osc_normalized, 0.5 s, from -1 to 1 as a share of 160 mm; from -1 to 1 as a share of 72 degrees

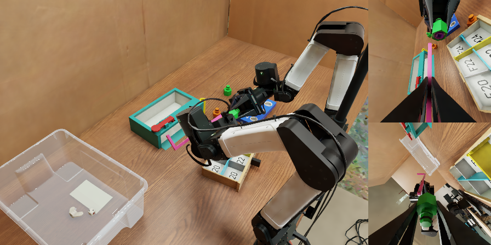R 284 -34 152, 19 98 -11, -64 4 -76, 32. L 316 85 159, 44 -78 -45, -66 5 -75, 8. Camera -44 666 779, 46 -60 -66, -79 -61 0

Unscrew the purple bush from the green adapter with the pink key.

[-0.002, -0.001, -0.002, 0.000, 0.000, 0.000, 1.00, 0.007, -0.021, -0.009, -0.042, -0.161, 0.011, 1.00]
